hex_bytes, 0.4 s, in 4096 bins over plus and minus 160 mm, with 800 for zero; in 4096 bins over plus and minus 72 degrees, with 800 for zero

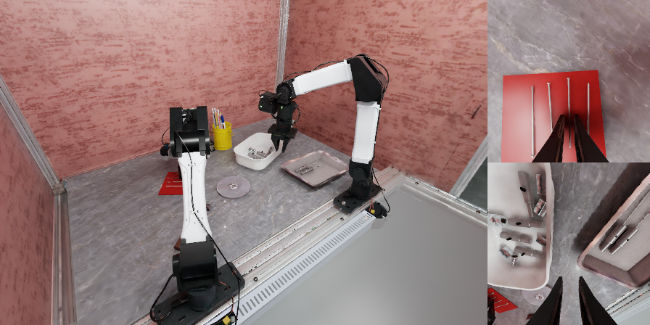R 149 457 796, -1 100 6, 90 3 -44, 25. L -248 544 731, -50 87 -1, 2 2 100, 17. Camera 561, 0 55 84, 100 0 0

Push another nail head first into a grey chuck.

8325F782585784B461B19800800800800800800D2B
